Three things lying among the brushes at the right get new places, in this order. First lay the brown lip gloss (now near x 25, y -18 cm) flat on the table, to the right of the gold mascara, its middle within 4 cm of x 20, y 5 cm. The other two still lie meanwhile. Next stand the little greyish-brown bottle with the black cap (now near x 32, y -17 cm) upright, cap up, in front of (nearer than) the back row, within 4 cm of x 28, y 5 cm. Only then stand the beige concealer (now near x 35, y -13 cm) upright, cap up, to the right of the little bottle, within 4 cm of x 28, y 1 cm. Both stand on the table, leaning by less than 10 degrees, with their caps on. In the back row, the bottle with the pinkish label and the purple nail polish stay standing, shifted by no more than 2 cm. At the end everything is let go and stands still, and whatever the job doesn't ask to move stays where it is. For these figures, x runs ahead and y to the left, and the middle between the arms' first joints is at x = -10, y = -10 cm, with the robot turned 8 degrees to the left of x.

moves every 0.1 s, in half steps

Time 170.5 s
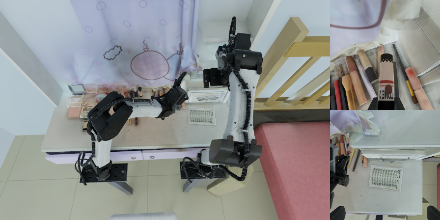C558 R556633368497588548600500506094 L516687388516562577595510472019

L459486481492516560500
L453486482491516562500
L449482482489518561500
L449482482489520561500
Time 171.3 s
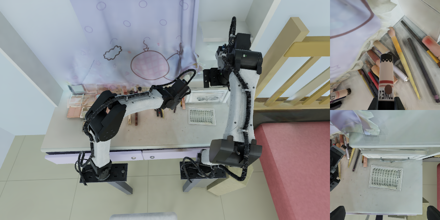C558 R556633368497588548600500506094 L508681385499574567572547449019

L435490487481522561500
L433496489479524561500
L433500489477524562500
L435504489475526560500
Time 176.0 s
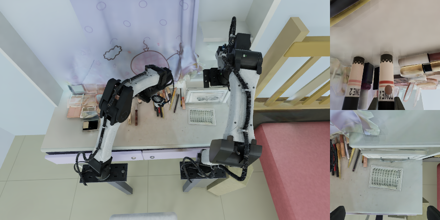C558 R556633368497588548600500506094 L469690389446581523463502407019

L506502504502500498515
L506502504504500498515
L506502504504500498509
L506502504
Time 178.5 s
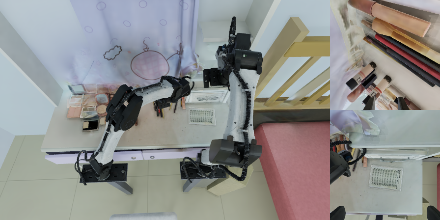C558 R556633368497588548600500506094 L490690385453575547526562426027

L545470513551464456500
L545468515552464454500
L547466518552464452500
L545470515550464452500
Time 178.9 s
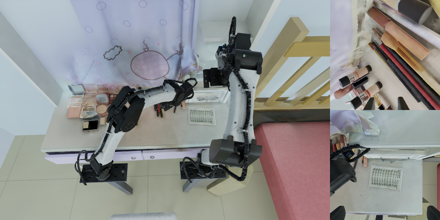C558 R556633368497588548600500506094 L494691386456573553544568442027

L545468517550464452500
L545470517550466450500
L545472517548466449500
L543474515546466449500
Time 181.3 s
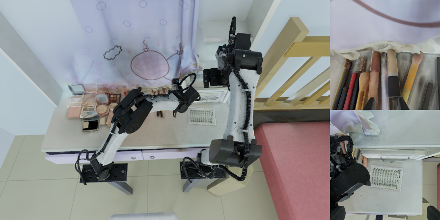C558 R556633368497588548600500506094 L510695396473558577596518520027

L511500517504500494500
L511500517504500494500
L511498517504500494500
L511498515504500496500
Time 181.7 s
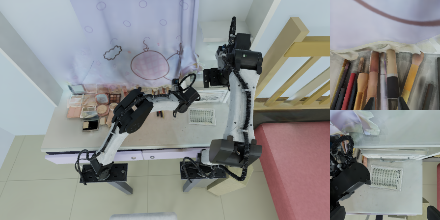C558 R556633368497588548600500506094 L511696396473558577596518520027

L511492513504500496500
L511488509504500496500
L508488507
L504494502
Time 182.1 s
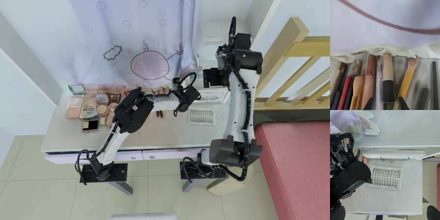C558 R556633368497588548600500506094 L512695398474558578597516521027

L500496500
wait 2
L498502504
L495506510
L495508510
L495512512
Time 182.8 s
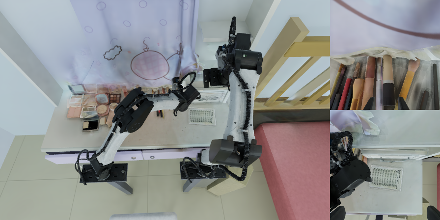C558 R556633368497588548600500506094 L511695399474557578597516521027

L497516512500498500500
L497516510
L499516510
L497516510
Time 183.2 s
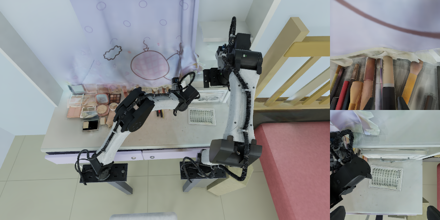C558 R556633368497588548600500506094 L511697400473557578596516522027

L499514510
L499516510
L499518512
L499516510
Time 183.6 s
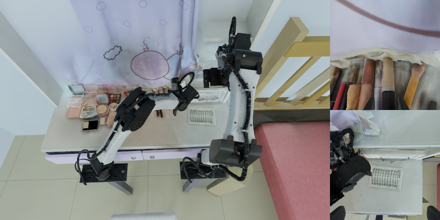C558 R556633368497588548600500506094 L511699402473557578596516522027

L499518510
L501518510
L501518508
L502514506
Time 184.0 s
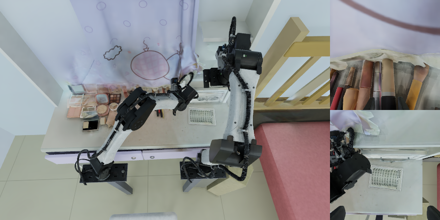C558 R556633368497588548600500506094 L510701403473556578596516522027

L502508504
L504508500
L504508500
L504508500
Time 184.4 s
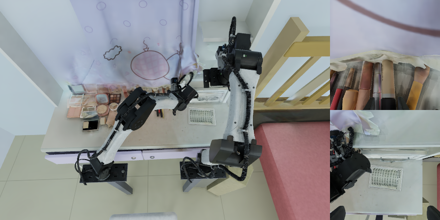C558 R556633368497588548600500506094 L510701403473556578596516522027

L504508500
L502508498
L502508498
L500506498
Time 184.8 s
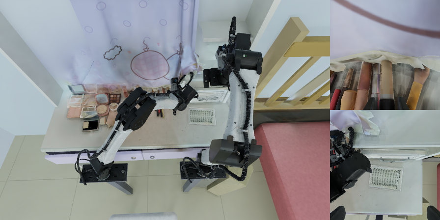C558 R556633368497588548600500506094 L510701404473556578596515522027

L500506498
L500506498
L500500500500500500500
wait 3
L500500500500500500495
L500500500500500500495
L498500500500500500494
L498498500500500500494
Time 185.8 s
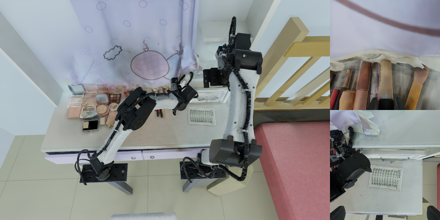C558 R556633368497588548600500506094 L511702404474557578596515522019

L498498500500500500494
L498498500502498500494
L498498500502498500495
L498498500502498500495
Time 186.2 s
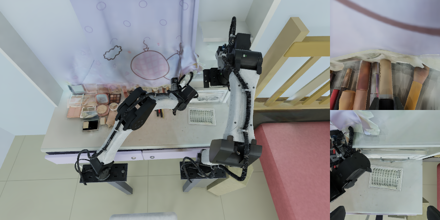C558 R556633368497588548600500506094 L511702404474557578596515522017

L498494500502498500507
L498490500
L498490500
L498490500
L498490500
L498490500
L498490500
L498490500
L498490500
L498490500
L498490500
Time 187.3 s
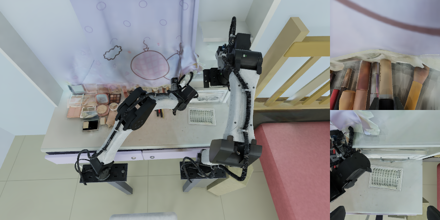C558 R556633368497588548600500506094 L511702404474557578596515522017

L498492500
L500492500
L500492502
L500492502
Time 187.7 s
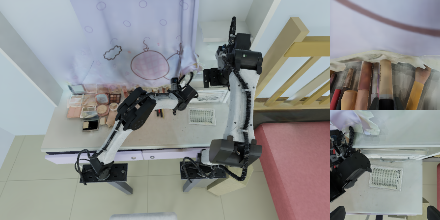C558 R556633368497588548600500506094 L510701404473557578596516522017

L502492502
L502494500
L502494500
L502496500
L502496500
L502496500
L502496500
L502496500
L502496500
L500496502
L500496502
L500496500
L502496500
L502496500
L504484496
L507470492
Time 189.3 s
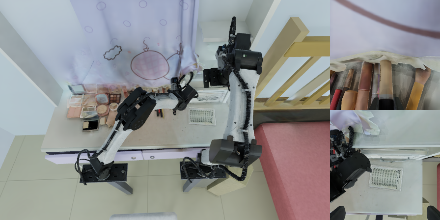C558 R556633368497588548600500506094 L510701404473557578596516523017

L507454482
L508440475
L509436463498504506500
L507442454493508512500
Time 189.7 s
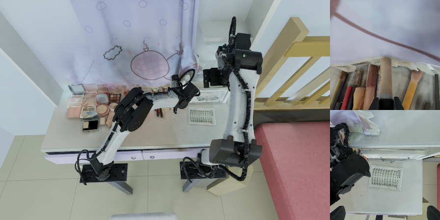C558 R556633368497588548600500506094 L511694402473556578596515523017

L495458458484514525500
L485474463477518534500
L476484468473524544500
L472488468470530550500
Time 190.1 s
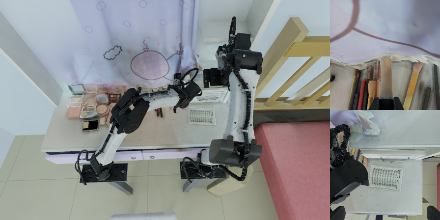C558 R556633368497588548600500506094 L510687397471558576595528515017

L474488468468532552500
L474488470466534550500
L476492470464536549500
L476494470462536549500
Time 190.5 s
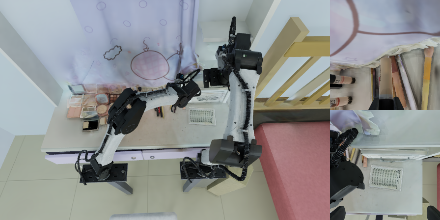C558 R556633368497588548600500506094 L506684394468560573587549498017

L476494470460538547500
L476494470459538545500
L476496470459538545500
L476496472459538545500
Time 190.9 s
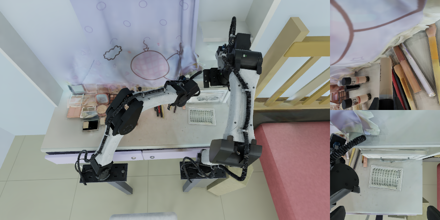C558 R556633368497588548600500506094 L503681390466563569573564477017

L474500474457538543500
L472502476457538543500
L470502478455538541500
L470500478455538541500
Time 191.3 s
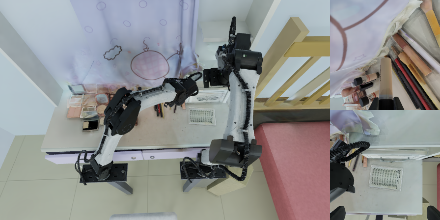C558 R556633368497588548600500506094 L500680388464567565554572456017

L469502480455538539500
L470504478455538539500
L467508480453540539500
L469508482453540539500
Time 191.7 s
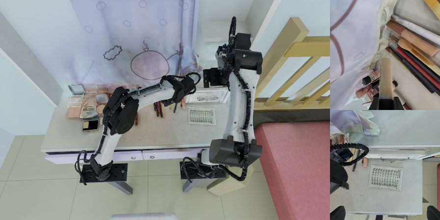C558 R556633368497588548600500506094 L496680387461570560532571438017

L469510482453540537500
L469510482451540535500
L469514482451542535500
L469516484449542532500
